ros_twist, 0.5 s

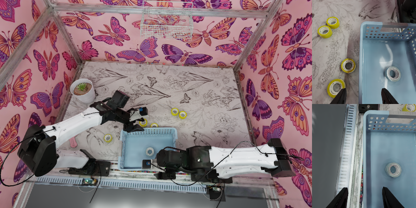R -3 -29 141, 1 57 -82, 99 8 7, 52. L 198 53 137, 0 -71 -70, -99 -9 8, 53. Camera -132 -27 893, 52 2 -86, 5 -100 1

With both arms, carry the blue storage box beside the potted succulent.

right_twist: {linear: {x: 0.002, y: 0.029, z: -0.052}, angular: {x: 0.01, y: 0.00, z: 0.00}}
right_gripper: {position: 0.052}
left_twist: {linear: {x: 0.006, y: -0.027, z: -0.049}, angular: {x: 0.00, y: 0.00, z: -0.02}}
left_gripper: {position: 0.052}
